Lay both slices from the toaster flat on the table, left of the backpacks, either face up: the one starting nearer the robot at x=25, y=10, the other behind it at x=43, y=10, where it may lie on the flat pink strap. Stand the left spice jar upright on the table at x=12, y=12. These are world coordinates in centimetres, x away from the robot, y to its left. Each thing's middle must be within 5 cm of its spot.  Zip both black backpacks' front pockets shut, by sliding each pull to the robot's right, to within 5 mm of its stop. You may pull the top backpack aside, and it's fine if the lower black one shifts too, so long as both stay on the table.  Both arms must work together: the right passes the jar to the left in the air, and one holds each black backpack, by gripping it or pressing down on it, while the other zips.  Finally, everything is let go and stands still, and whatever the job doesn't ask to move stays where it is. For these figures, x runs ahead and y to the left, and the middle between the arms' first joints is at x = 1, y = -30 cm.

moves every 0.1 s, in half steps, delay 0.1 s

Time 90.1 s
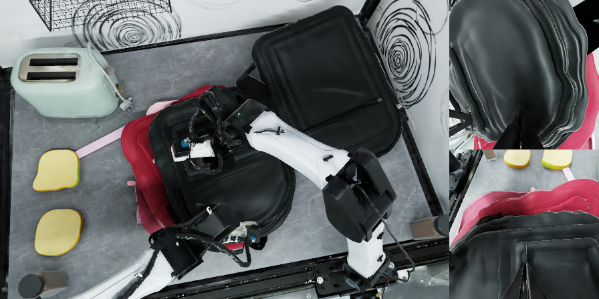C571 R485700310450585481473506596007 L497706281528586543494547412000

R566496520 L475530487493498512500
R566496520506500496494 L475530487491498511500
R567496521506500496494 L476530485491500511500
R568496519506500496494 L476530485491500511500
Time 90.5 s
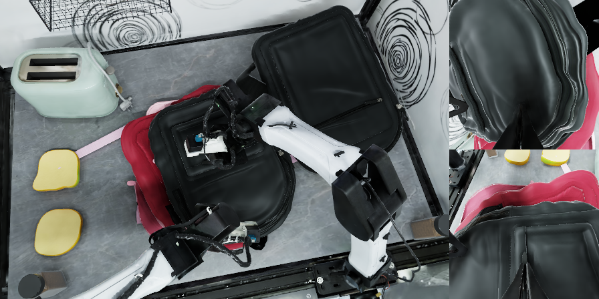C571 R492700313449584480473506596007 L497706281528585543494547412000

R570496520506500496494 L476530485491500511500
R570496520507498494494 L476528485493498512500
R570496520507500494494 L475530487493498512500
R570496520507500494494 L475530487491498511500
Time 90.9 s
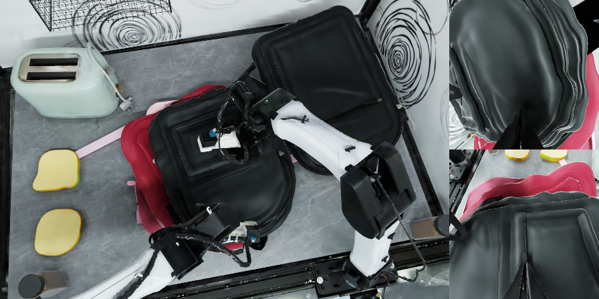C571 R499700316449583480473506596007 L497706281528585543494547412000

R571496518507500494494 L476530485491500511500
R573496518507498494494 L476530485491500511500
R573496517508498492494 L476530485491500511500
R570496515508498492494 L475530487491498511500
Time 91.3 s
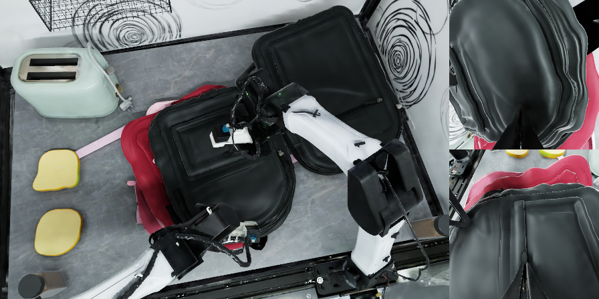C571 R506700318448583480473506596007 L497706281529585543494547412000

R566496513508498492494 L473530486492498514500
R555496509508498492494 L473530486492498514500
R547496507508500492494 L476530485491498511500
R538496503508500492494 L476530485491500511500
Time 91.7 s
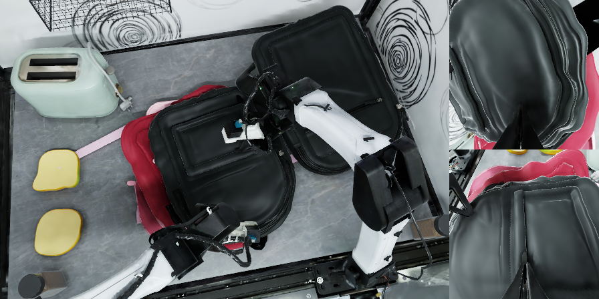C571 R512701321448583479473506596007 L498706281529585543494547412000

R533496504508500492494 L476530485491500511500
R532496503508500491494 L476530485491500511500
R530496502508500491494 L474530484491498511500
R530496502508500491494 L473530486492498514500
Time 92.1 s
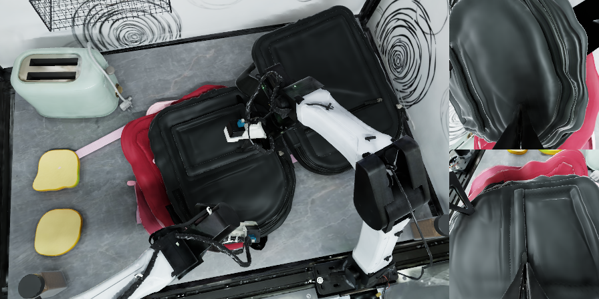C571 R513701321447582479473506596007 L498706281529585543494547412000

R530496502508500491494 L473528486492498514500
R528496501508500491494 L476528485491500511500
R520496500508498492494 L473530486491498511500
R511496500506498496494 L473530486492498514500
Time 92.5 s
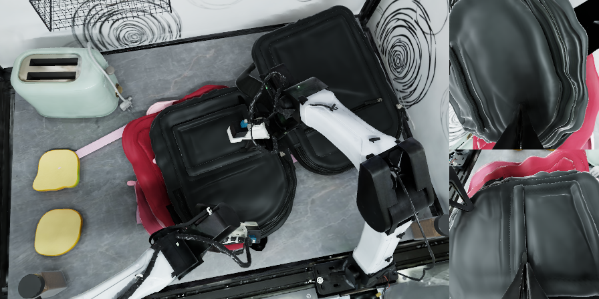C571 R515701321449584481474506596007 L498706280529585543494547412000

R503496499 L472530488492498514500
R498494499 L471530487492498514500
R496494498 L471530487492498514500
R496494500 L471530487492498514500
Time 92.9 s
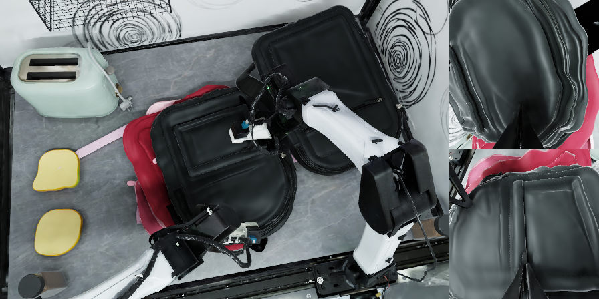C571 R517701321451586483474505597007 L498706280529585543494546412000

R496494500 L471530487492498514500
R496494500 L471530487492498514500
R496494500 L470530489492498514500
R496494500 L471530487492498514500
R496496500 L471530487492498514500
R496496500 L470530489492498514500
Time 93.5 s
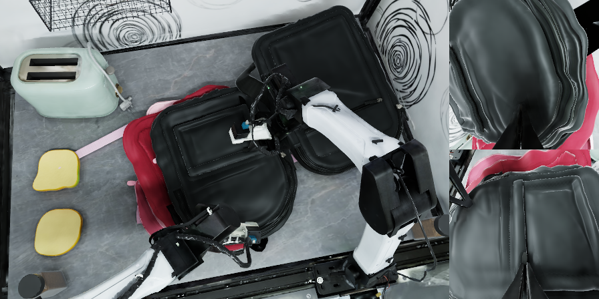C571 R517701321451586483474504596007 L498706280530585543494546412000

R500496500 L472528490492498514500
R502496501 L472528490492498514500
R507496503 L472526490492498514500
R513498506 L474526491492498514500
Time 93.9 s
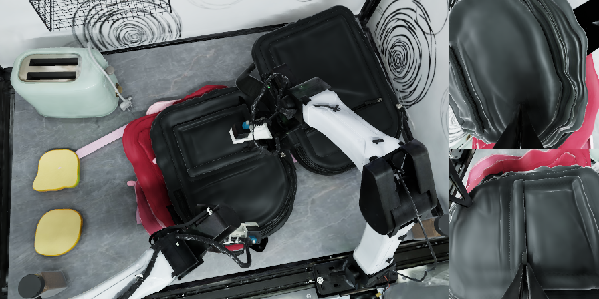C571 R517701321451586483473504596007 L498706280530585543494546412000

R511498505 L475526491492498514500
R509500504 L475524491494496515500
R509500504499502497506 L483520495494496515500
R507500503 L488516497494496515500
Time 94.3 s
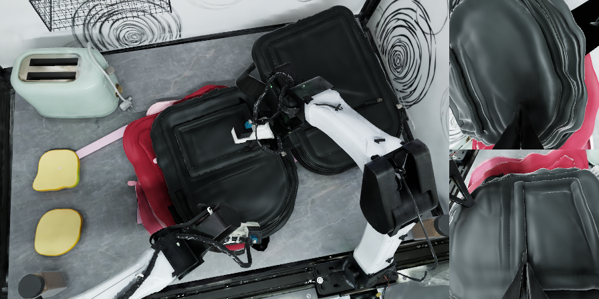C571 R518700321450585482472503596007 L499706280531585542494546412000

R507500503499502497523 L486516496494496515500
R507500503497506497523 L483520495494496515500
R504502506495512496515 L481518494494498513500
R498508521498514499500 L481518494494498513500
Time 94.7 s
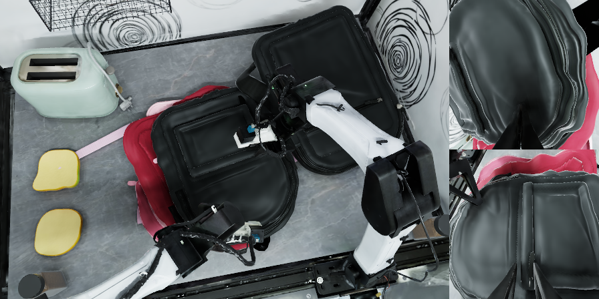C571 R519699319451585479466503594029 L500706280529586542493545411000

R495510522498514499500 L481518494495498511500
R495510522500514500500 L481518494495498511500
R494504519500512500500 L481518494495498511500
R495500517502508501500 L481518494495498511500
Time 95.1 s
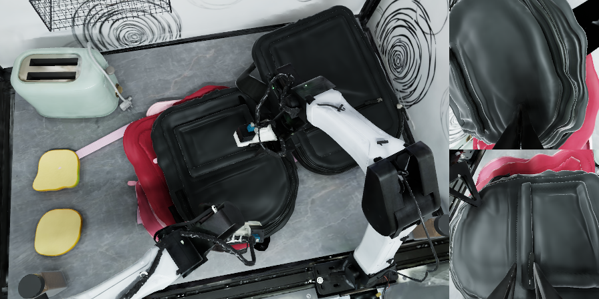C571 R519699319451585480469504595029 L500706280529586542493545411000

R498480514502504496500 L485504495495498511500
R501460513505502493500 L486492496495498511500
R517438516512502472500 L475464491495498511500
R536428511514502452500 L464436489496498509500
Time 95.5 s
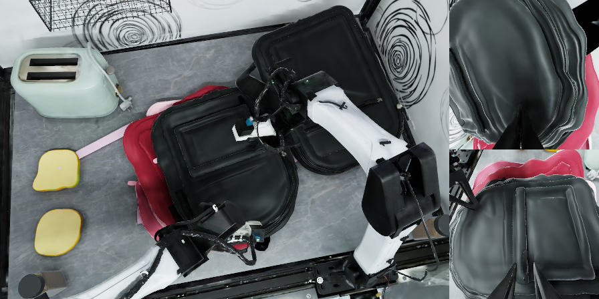C571 R518695322451586483471502596029 L499706280528587541493544411000

R543436506515502445500 L449406482499498508500
R546452498512502448500 L441380481
R546488489502504460500 L451372483
R536504492499504473500 L454382485
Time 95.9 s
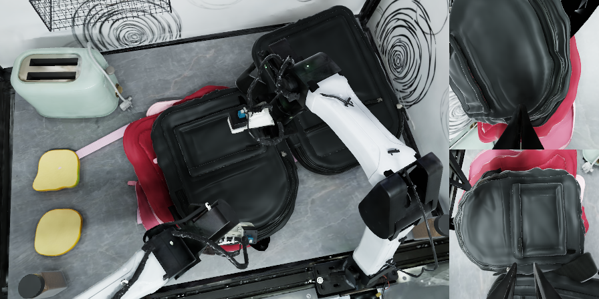C571 R521683325469595492472498596029 L493696278523589539493541409000

R524512495498502484500 L461414485
R513510499500500491500 L469438486
R508508501501500494500 L482456490
R506508502 L492462494503504497500
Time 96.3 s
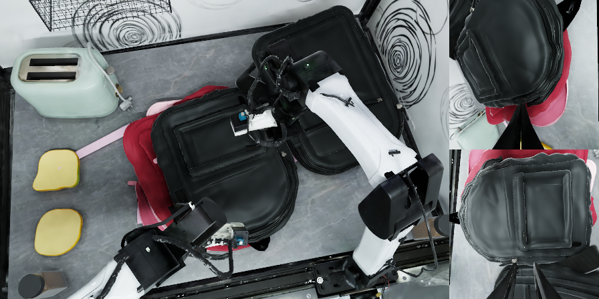C571 R524683324476597492473501596029 L487687276521590539493541409000

R504508502 L498460499505504493500
R502506501 L503458503508504492500
R500506500 L505458504508504491500
R498506499 L507458505508504491500
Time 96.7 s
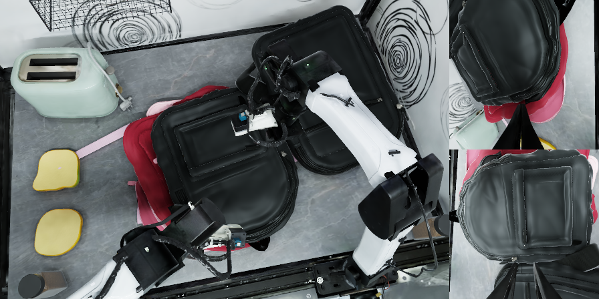C571 R525683324477597493473501596029 L486687275519591537492539408000

R498506499 L507462505508502491500
R498506499 L504478502504502495500
R498506499 L503494499
R500506500
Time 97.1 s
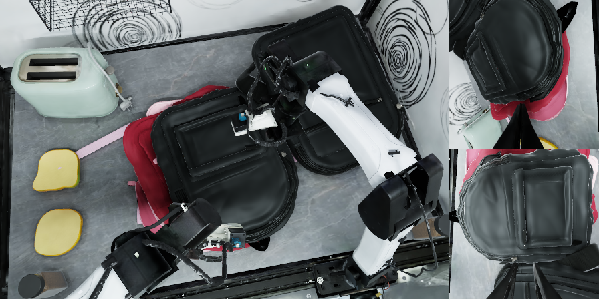C571 R525683324478597493473501596029 L487681276523588541492544410000

R500506500
R500504500
hold
hold
